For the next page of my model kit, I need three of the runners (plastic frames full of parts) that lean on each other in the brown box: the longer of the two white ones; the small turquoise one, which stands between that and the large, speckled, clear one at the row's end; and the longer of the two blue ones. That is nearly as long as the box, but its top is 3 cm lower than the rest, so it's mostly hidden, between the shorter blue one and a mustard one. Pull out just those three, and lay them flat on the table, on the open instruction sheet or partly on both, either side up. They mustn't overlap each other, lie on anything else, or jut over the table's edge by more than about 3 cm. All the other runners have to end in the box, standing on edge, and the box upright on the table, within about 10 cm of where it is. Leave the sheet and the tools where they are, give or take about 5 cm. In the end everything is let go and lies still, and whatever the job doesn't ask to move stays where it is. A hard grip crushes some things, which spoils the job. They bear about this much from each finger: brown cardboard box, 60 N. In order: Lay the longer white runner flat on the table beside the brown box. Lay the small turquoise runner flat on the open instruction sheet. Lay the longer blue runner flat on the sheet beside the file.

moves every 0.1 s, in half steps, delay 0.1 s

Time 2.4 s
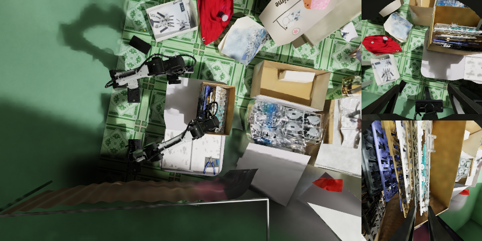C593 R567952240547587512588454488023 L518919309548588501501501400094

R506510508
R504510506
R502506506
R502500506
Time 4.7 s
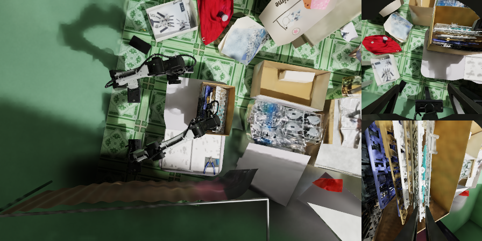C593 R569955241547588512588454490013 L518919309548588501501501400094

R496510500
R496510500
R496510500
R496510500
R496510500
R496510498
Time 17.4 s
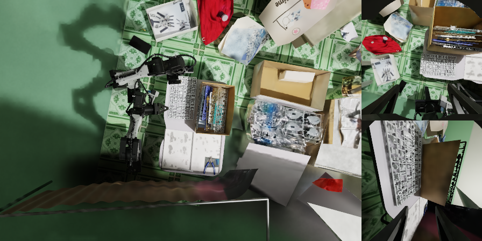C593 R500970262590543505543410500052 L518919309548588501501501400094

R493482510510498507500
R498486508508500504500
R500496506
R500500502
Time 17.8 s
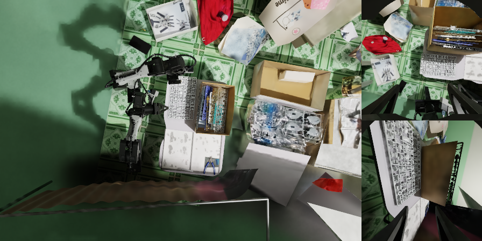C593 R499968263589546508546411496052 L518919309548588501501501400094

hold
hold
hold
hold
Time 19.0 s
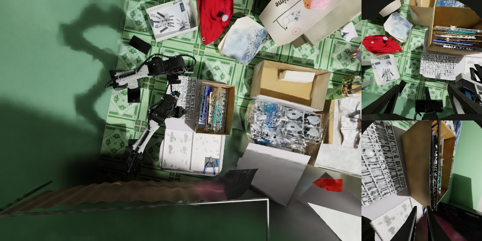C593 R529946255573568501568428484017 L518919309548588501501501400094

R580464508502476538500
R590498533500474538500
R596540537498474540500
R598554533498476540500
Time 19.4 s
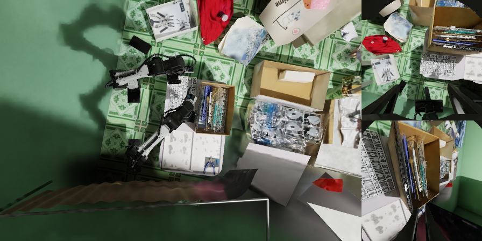C593 R546932253565576509576437481013 L518919309548588501501501400094

R585560520500478536500
R573562514502480530500
R544578508499480528500
R529586512497482524500
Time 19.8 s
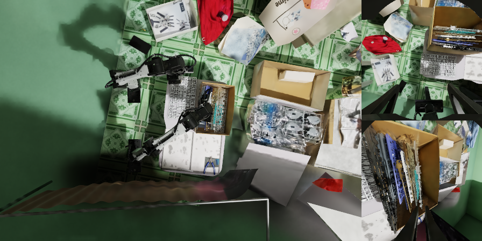C593 R563936254555583513583448482013 L518919309548588501501501400094

R519592515493484522500
R519592517493486518500
R519586517493488516500
R519582515495490514500
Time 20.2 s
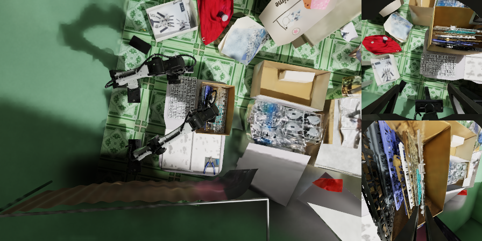C593 R566945254547587512588454485013 L518919309548588501501501400094

R517570513495490510500
R515558511498490508500
R513546513500490506500
R513544515500492506500
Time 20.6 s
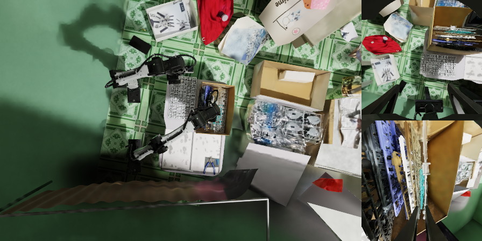C593 R567950253544589510589457487013 L518919309548588501501501400094

R511544515500492506500
R511544517500492506500
R511542517500492506500
R511540515500492504500
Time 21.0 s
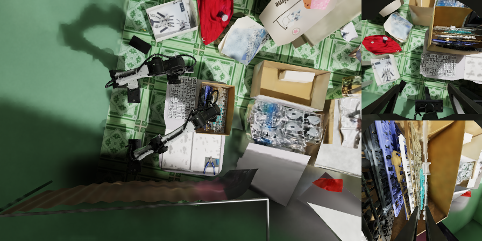C593 R567951253544589510590458487013 L518919309548588501501501400094

R511534513500492504500
R509518510502494500500
R506506506
R504500502
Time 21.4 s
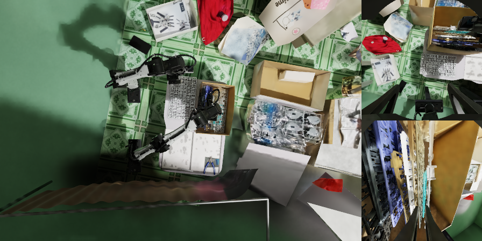C593 R568956255541590511591460490013 L518919309548588501501501400094

R500502500
R498504498
R496504498
R494504496
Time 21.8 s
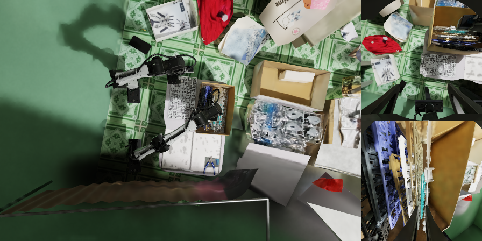C593 R569955256542590513591459491013 L518919309548588501501501400094

R496502496
R496498498
R498492500
R498492500
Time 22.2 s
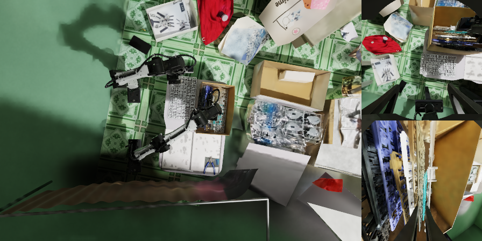C593 R568957255541590512591460491013 L518919309548588501501501400094

R500492500
R500492500
R500492500
R500492498
R500492498
R500492500
R500492500
R508492504502500496487
R516492509502500494487
R517498511502500494500
R517504511502500494500
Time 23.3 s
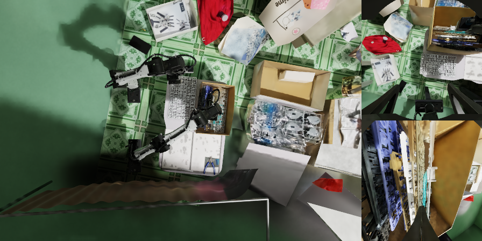C593 R569956256542590512591459491000 L518919309548588501501501400094

R516512509
R512514509
R510514507
R510516507
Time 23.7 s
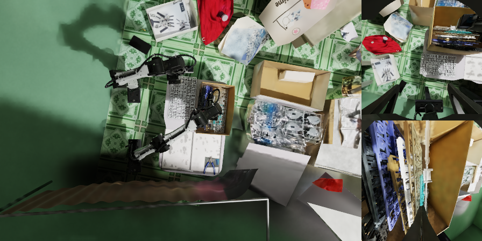C593 R570955256543589513590458490000 L518919309548588501501501400094

R510516505
R510516505
R508516504
R506516504
R504516502
R504510500
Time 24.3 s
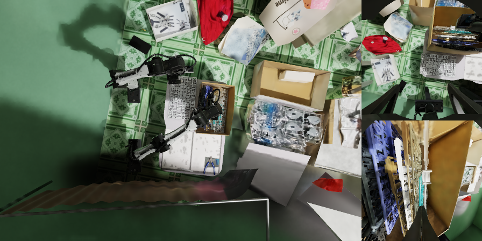C593 R571956257544589513590457490000 L518919309548588501501501400094

hold
R502494498
R500492500
R500494500
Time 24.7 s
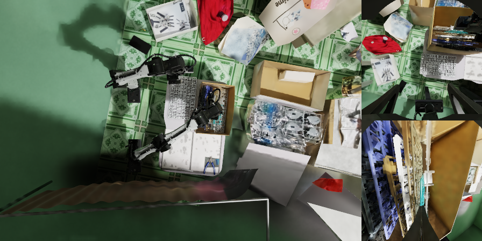C593 R571958257543589513590458490000 L518919309548588501501501400094

R500494500
R500494500
R500496500
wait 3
R500506496
R502512494500502502500
R502518494498502504500
R502524494
R502524496
R502522496
R502522496
R502522496
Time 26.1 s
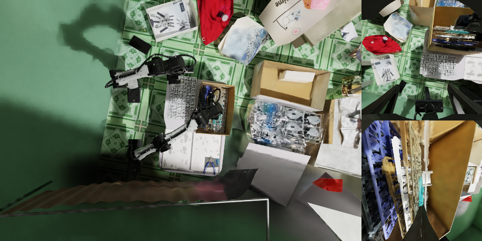C593 R571957257544589513590458490000 L518919309548588501501501400094

R500520496
R500520496
R500518496
R498518496
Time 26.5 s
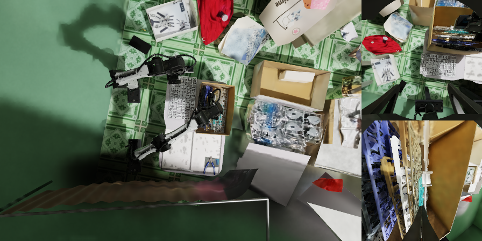C593 R572958257544589513590457490000 L518919309548588501501501400094

R498516496
R498508498
hold
hold
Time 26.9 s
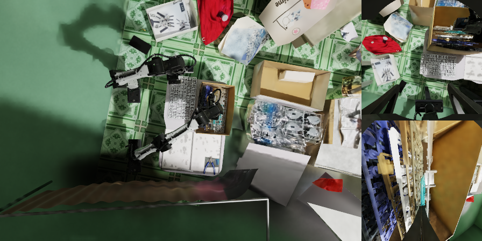C593 R571960256542590512591459490000 L518919309548588501501501400094

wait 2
R500498500500500500514
R500498500500500500512
R500498500500500500508
hold
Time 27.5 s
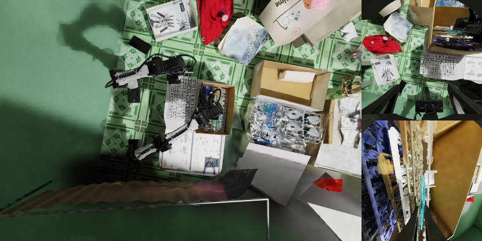C593 R571960256542590512591459490012 L518919309548588501501501400094

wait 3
R502498500
R504500500
R506502500
R508504502
R510504503502500498500
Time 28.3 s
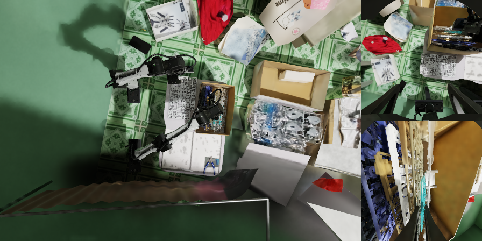C593 R572961256542590512591459490012 L518919309548588501501501400094

R510504503
R512504501
R512504501
R510502501
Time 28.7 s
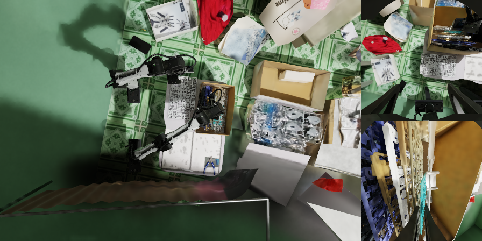C593 R573962257542590512591459490012 L518919309548588501501501400094

R508500498
R508496498
R508496498
R508496498
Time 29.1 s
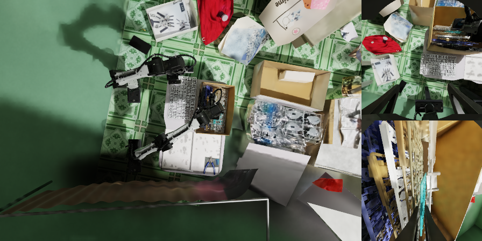C593 R573963257542590512591459490012 L518919309548588501501501400094

R504496498
R502496500
hold
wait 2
R502498500500500498488
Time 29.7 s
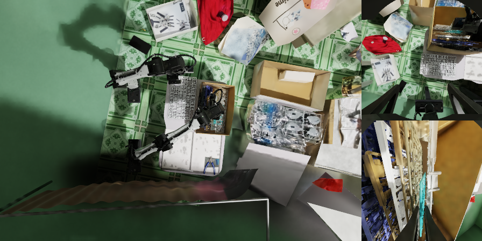C593 R574963256542590512591459490012 L518919309548588501501501400094

R502498500500500498488
R502498500500500498492
R500498502500500498492
R500498502502500498492
R488474501502500496492
R476450503
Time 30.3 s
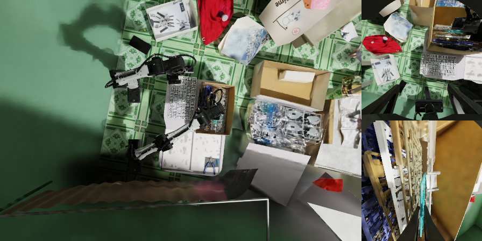C593 R574963256542590512591459489009 L518919309548588501501501400094

R454416502501500490492
R434380499499500486492
R408346495499500480492
R394326497501502476492
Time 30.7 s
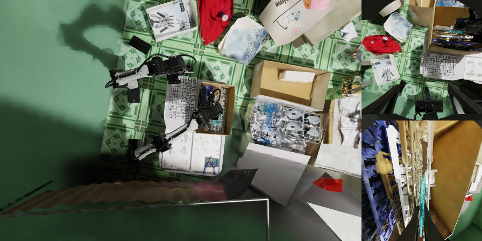C593 R570957257544589512590456491009 L518919309548588501501501400094

R389332486499504472492
R393348479495506472492
R405376469491506474492
R422394464491508476492
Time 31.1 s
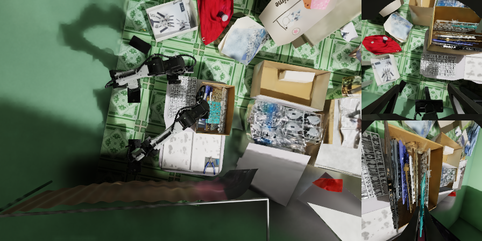C593 R556932258558580515582443492009 L518919309548588501501501400094

R440422463491508482492
R456440464493508486492
R468462468494508492492
R471476475494506498492
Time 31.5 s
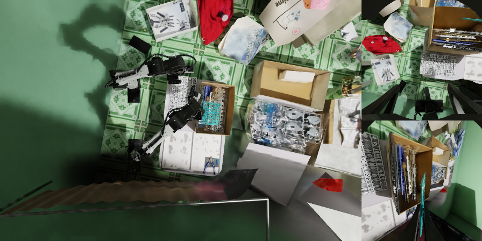C593 R550921256566574512575434493009 L518919309548588501501501400094

R473482479496504498492
R473482483
R473480485
R475476485
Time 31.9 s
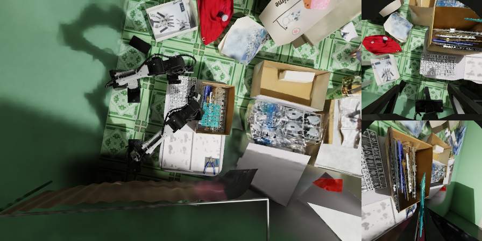C593 R550922255566574510575434494009 L518919309548588501501501400094

R477476487
R485484487
R492496494
R498510498
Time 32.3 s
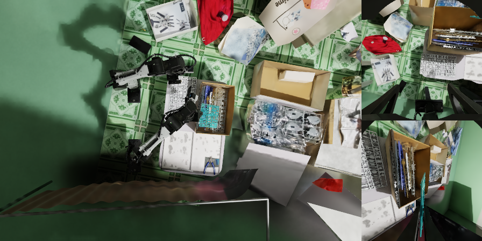C593 R547917253568572511573432493009 L518919309548588501501501400094

R502512502
R502510504
R504506504
R504506504
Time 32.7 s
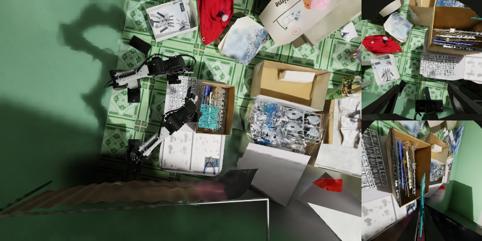C593 R546918253568573510574433493009 L518919309548588501501501400094

R504506504
R504504504
R504504504
R504504504
R504504504
R504504504
R504504504
R502504504
R502504504
R502502502
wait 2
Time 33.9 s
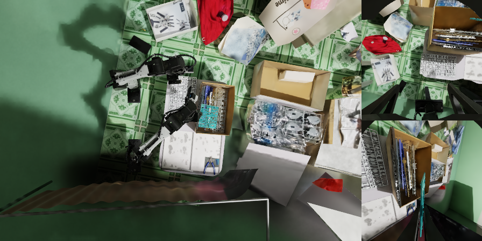C593 R547918253567573509574433493009 L518919309548588501501501400094

hold
R455498486500500496492
R407498469499500490492
R363492447499500484492
R347456432508502470492
R364452425516508465492
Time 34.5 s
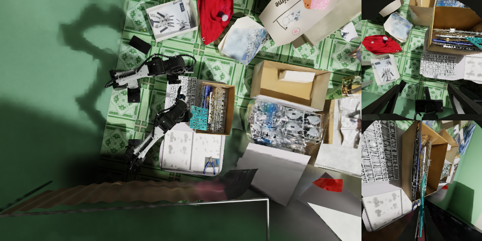C593 R531926250565576506576435502009 L518919309548588501501501400094

R378476422516512467492
R406530423511514473492
R422568428507514478492
R447598435507516478492
